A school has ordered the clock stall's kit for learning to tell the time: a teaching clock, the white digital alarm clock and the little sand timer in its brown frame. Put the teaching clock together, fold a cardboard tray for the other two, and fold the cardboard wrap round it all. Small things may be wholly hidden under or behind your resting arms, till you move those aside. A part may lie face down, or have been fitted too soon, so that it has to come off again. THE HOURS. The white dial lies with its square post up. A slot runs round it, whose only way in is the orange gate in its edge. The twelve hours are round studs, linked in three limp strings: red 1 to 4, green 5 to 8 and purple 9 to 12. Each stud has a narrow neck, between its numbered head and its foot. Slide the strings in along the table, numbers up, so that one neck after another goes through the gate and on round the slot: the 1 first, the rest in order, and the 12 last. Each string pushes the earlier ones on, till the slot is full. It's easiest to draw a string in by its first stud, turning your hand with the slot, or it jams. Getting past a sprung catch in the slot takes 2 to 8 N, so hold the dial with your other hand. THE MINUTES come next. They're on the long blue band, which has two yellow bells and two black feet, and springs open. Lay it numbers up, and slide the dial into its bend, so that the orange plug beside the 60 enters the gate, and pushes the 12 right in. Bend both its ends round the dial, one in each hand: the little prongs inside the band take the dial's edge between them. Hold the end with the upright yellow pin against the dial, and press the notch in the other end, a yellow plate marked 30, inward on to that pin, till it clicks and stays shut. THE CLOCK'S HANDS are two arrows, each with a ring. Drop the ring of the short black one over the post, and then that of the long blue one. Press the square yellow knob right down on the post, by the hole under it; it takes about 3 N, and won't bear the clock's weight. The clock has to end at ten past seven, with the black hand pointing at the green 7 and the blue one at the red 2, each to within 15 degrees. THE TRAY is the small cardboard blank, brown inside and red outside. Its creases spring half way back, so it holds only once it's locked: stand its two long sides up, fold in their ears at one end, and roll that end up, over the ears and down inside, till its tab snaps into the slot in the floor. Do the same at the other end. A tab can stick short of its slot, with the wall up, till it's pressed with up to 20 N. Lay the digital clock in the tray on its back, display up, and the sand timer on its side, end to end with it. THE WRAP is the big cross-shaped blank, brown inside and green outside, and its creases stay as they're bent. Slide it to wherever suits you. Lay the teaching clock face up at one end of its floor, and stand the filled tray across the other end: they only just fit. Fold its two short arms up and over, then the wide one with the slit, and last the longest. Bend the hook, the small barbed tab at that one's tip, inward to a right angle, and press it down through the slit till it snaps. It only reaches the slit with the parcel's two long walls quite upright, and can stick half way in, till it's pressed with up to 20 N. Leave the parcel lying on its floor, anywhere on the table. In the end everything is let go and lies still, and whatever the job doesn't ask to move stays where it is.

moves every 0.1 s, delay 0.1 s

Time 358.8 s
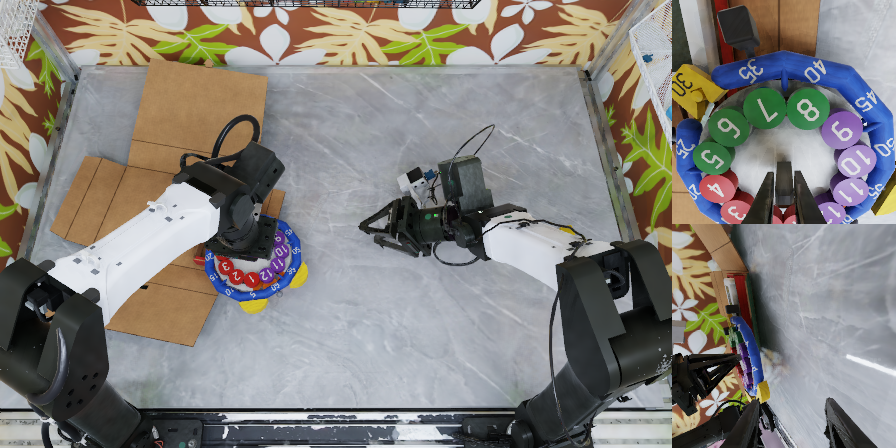C566 R509697333417554513553584488047 L459697324500600509599501487011

R465484507505504502500 L465480516504485500490
R465487510505504502500 L464480518504484500490
R466489511505503502500 L467480518505485500490
R464495515505503502500 L466479521505485500490
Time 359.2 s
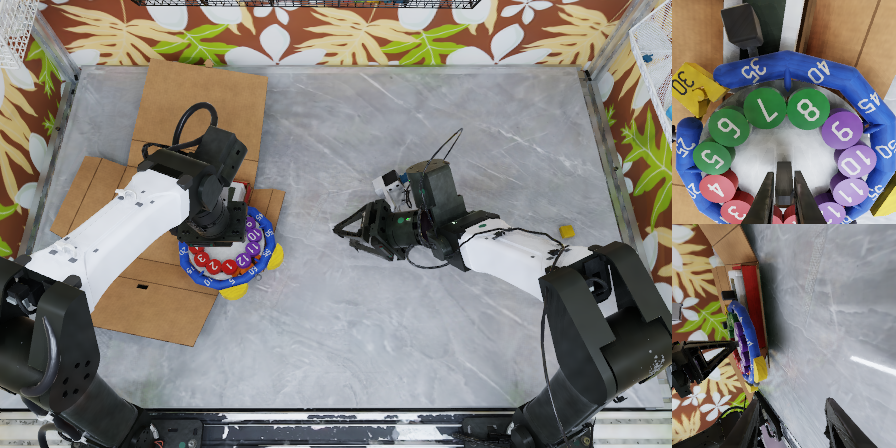C566 R498697331417554514553584488047 L447697329498600509600502505011

R464500518505503502500 L466480522505484500490
R466500518505503502500 L468481522505485500490
R465502518505503503500 L466484523504485501490
R464502519506503503500 L466486522503485501490
